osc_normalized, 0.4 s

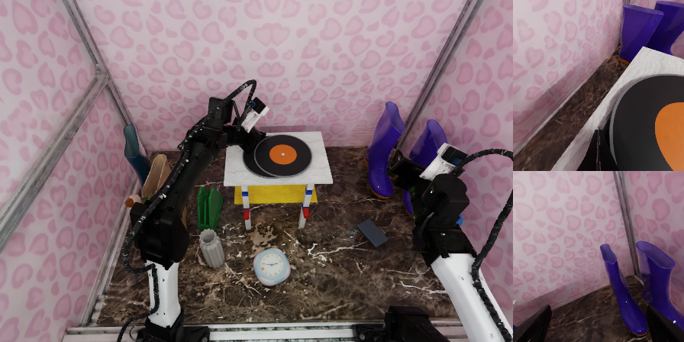R 346 -352 357, 97 -23 -7, -24 -91 -33, 93. L 504 42 314, 51 -71 -49, -82 -58 -2, 0. Camera -119 55 892, 64 1 -77, -1 -100 -2

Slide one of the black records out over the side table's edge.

[0.000, 0.000, 0.000, 0.000, 0.000, 0.000, -1.00, -0.118, -0.110, -0.005, 0.000, 0.000, 0.000, 1.00]
